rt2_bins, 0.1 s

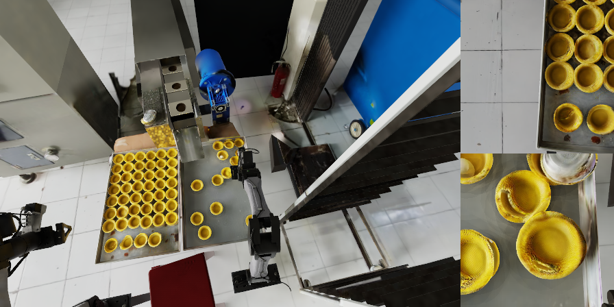R 478 -354 116, 53 -1 -85, -3 -100 0, 76. L 275 378 294, 44 2 -90, 3 -100 -1, 92. Camera 45 -217 1062, 49 -9 -87, -18 -98 0

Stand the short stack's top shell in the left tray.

0 128 128 128 128 129 128 44 128 128 128 128 128 128 0
